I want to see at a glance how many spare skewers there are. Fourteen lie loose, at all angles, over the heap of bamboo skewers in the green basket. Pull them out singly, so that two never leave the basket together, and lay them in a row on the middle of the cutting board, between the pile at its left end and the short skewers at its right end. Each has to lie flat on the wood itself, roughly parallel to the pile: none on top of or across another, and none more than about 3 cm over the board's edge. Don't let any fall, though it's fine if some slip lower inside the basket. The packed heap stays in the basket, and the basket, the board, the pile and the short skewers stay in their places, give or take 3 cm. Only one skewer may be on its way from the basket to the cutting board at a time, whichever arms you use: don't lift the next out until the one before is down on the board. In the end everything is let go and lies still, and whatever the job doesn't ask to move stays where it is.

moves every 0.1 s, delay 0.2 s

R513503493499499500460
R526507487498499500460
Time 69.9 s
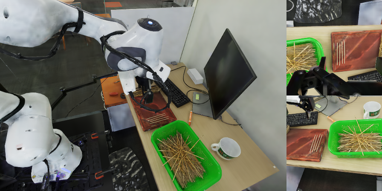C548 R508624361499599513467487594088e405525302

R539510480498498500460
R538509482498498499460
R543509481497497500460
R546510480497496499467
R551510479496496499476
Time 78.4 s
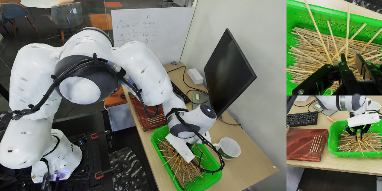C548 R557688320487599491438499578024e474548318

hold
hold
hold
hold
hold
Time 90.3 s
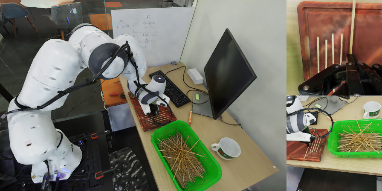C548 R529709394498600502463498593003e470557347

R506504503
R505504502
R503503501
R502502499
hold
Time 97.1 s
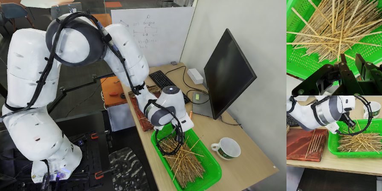C548 R568679333535592482541502591024e461544339

R529514486499503495500
R528514487499503495500
R527513489499502496500
R525512492500502496500
R523512493500501496500
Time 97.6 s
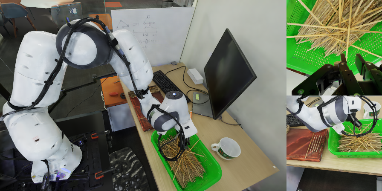C548 R573681326537590478547502588024e465548341

R522512494500501496500
R521512495500501496500
R521512495500501496500
R519511498500500497500
R518510499
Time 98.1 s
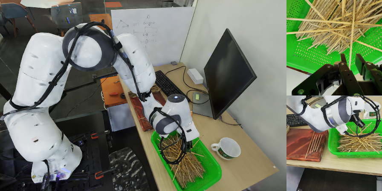C548 R576682323538589477549502587024e467550341

R516508501
R515508501
R514508502
R514508502
R513508501
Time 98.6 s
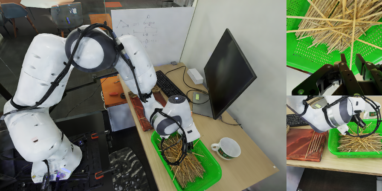C548 R577683322539589476550501587024e469552342

R509506501
R506503500
R502500500
R500498500
R498497500
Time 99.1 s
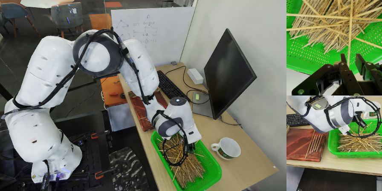C548 R580686323540588477550500586024e471555342

R498497500
R497498500
R497498500
R497498500
R497498500
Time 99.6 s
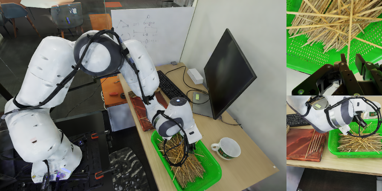C548 R581686323541588477549500587024e471555342

R497498500
R497498500
R497498500
R497498500
R497499500
R497500500
R498500500
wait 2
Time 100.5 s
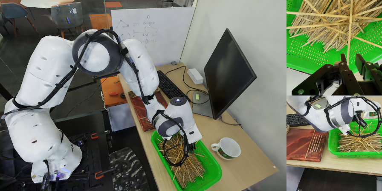C548 R581685323541588477549500587024e471554342

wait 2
R503506500
R505510499
R507513498
R508514497500501500500
R510515496
R512515496
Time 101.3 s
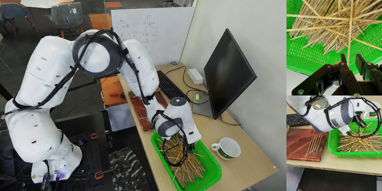C548 R580686323540589478549500587024e471554342

R514516497
R515514497
R515514498
R515513498
R514512498
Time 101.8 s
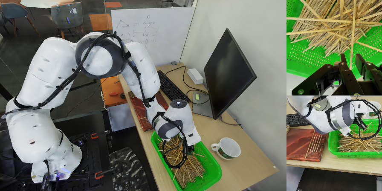C548 R580689322539589478550500587024e473556341

R514510499
R513509499
R512508499
R512508499
R512508499
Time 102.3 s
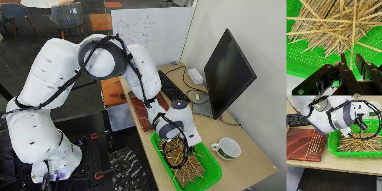C548 R581690322539589477550500586024e474557341

R510507499
R507506499
R504503500
hold
R500498501
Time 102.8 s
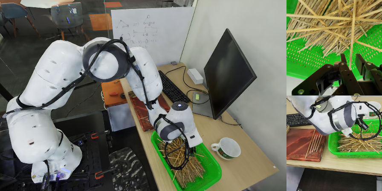C548 R583692321540589477550500587024e475560342

R499497500
R498497500
R498498500
R498498500
R498498500
R498498500
R498498500
R498498500
R498498500
R498498500
R497499500
R497500499
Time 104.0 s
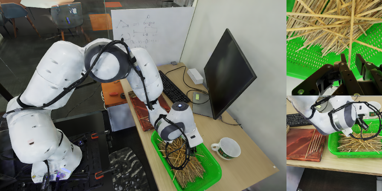C548 R584692322540588477550500587024e476560342

R497500499
R497500499
R497500500
hold
hold
hold
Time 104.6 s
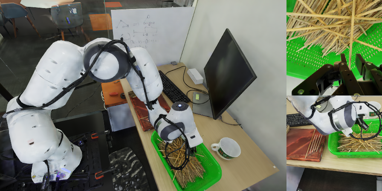C548 R584692321540589477550500587024e476560342

R500500501500499501476
R500500501500499501476
R500501501500499501479
R500501500500500501488
hold
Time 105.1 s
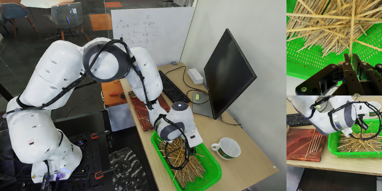C548 R584692322540589477550500587008e476560342

hold
hold
hold
hold
hold
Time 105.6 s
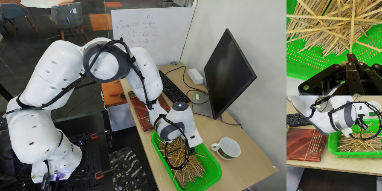C548 R583692321540589477550500586003e476560341

hold
R515489492
R529479484
R527456485
R520438489
R506426498500499500497
R496421506
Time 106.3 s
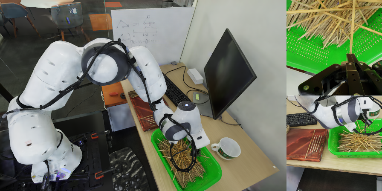C548 R589685318539589477550500586003e476557338

R484436514500491505497
R474454522500484509497
R465472527501479512497
R463482529501477513497
R462486529501476513497
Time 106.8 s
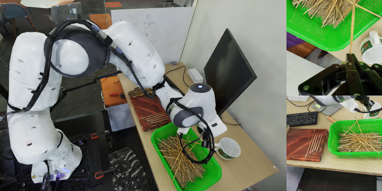C548 R590660321537591481542502591003e466544330

R463487529501476513497
R463487530502477514497
R464488532503477514497
R465488532503477514497
R466489532503477514497
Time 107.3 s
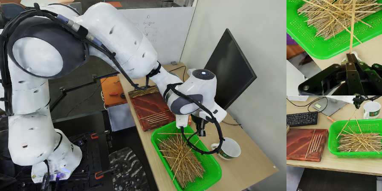C548 R578652332525596490511507599003e457536323

R469490529502479513497
R475492526502482511497
R481494522502485509497
R489499515502490507497
R491501512502493506497
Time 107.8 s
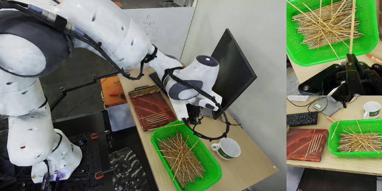C548 R565645342511599497480505598003e452532320

R493503511502494505497
R494503511502495505497
R495503511502495505497
R495502511501496504497
R496502510501496504497
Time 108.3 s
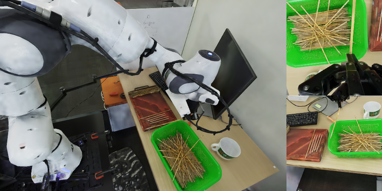C548 R561643346504600498468503595003e450532320

R496502510502497504497
R497503509502497503497
R499504507502499502497
R500506505
R501506504
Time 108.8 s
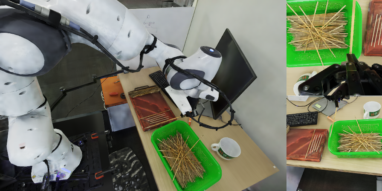C548 R559642349501600499461501592003e450532320

R501507504
R501507504
R501507504
R502507503
R502507502
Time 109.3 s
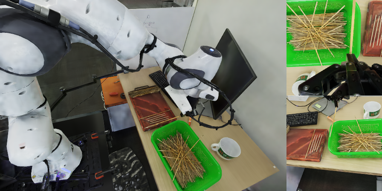C548 R558641349500600499461501592003e450532320

R502506501
R503505500
R503503500
R504500500
R504499500
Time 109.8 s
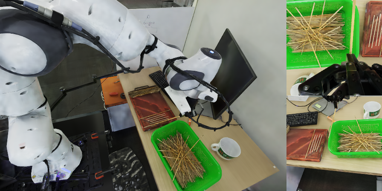C548 R558643350499600500462499592003e451532320

R503499500
R502499500
hold
hold
hold
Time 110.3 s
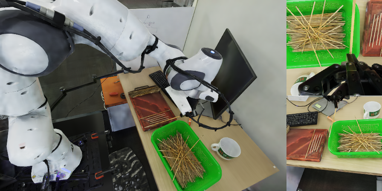C548 R559643350499600500462499592003e451532320

hold
R499510512
R498519524
R497528534
R498524530
R498526531
R499525532
R499527536
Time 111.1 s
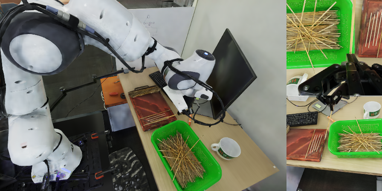C548 R558649357499600500461500592003e454534323

R499521529
R499522531
R499524533
R499526537
R500521530
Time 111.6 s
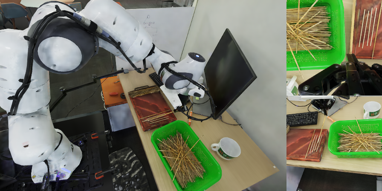C548 R556659368499600500461500592003e458538329

R500523531
R500524533
R500527537
R500522531
R500524532
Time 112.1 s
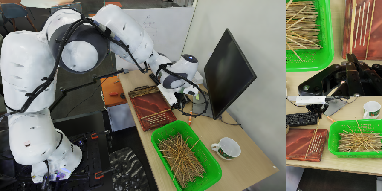C548 R555668379499600500461500592003e462543335

R500526533
R500530536
R500524529
R500527529
R501529530
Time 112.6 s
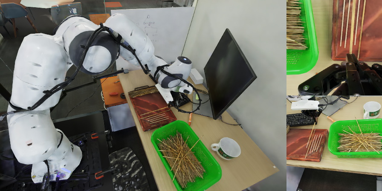C548 R554677390499600499460500592003e466549341

R500533533
R501526527
R501530526
R501534524
R501536524
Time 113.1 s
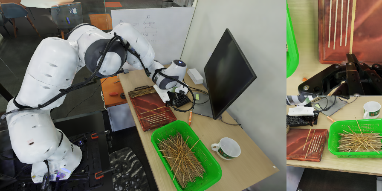C548 R553688400499600499460500592003e469557348

R501531520
R502529517
R503525513
R503522511
R502518509
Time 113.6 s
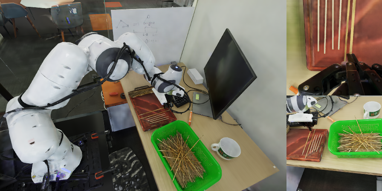C548 R552699405499600499460501592003e472565352

R501515509
R501512509
R501510509
R501509508
R500509508
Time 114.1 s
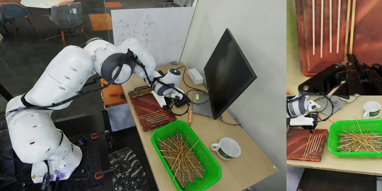C548 R553707406499600499460501592003e474571354

R500509508
R500506507
R500503507
R500500506
R500499506
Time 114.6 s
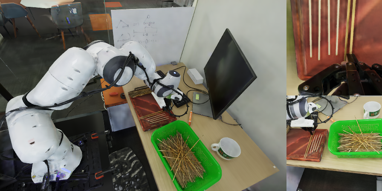C548 R553711407499600499460501592003e475573355

R499499506
R499500505
R499500503
hold
hold
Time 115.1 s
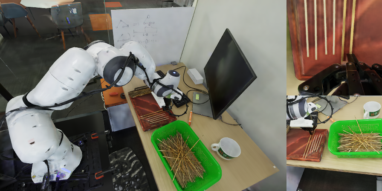C548 R553711408500600500462500592003e475573355

hold
hold
R501500499500500501514
R500500499500500501506
R500500500500500500505
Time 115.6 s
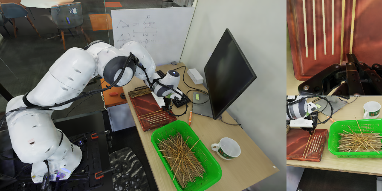C548 R553711408500600500462500593003e475573355

hold
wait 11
R500478497499498501500
R500455495499497501500
R500441478498493502515
R498433460496490503515
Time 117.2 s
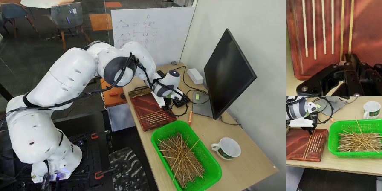C548 R553710409500600501463499593009e475572354

R495442445496489504513
R491454438496489505500
R488464438496489505500
R486473439496489505500
R485478441496489505500
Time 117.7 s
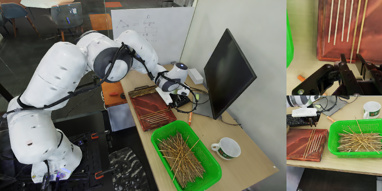C548 R557692399499600499455500589024e473561348

R486480442497488504500
R487482442497488504500
R487484441497489504500
R487485441497489504500
R487487441497489504500
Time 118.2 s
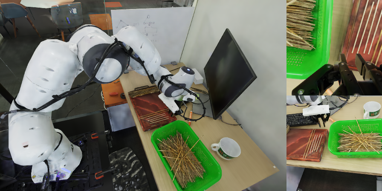C548 R558687380496600496445501584024e472554339

R487489441497489504500
R488490442497489504500
R487491457498491504500
R488491458498491504500
R488492457498491504500
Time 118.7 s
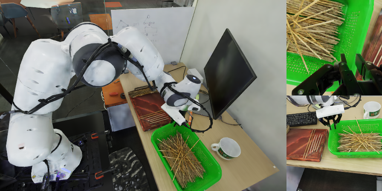C548 R559686361494600493437502578024e472550333

R488492450497490504500
R489492445497489504500
R489491442497489504500
R489491443498489504500
R488491459499492503500
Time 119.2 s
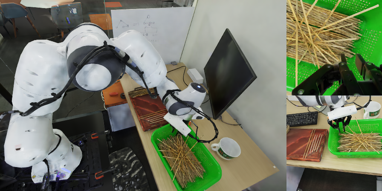C548 R559686345492599489430502571024e473549328

R488491460499492503500
R489492459498491503500
R489492453498489503500
R490493447498489504500
R490494445498489504500
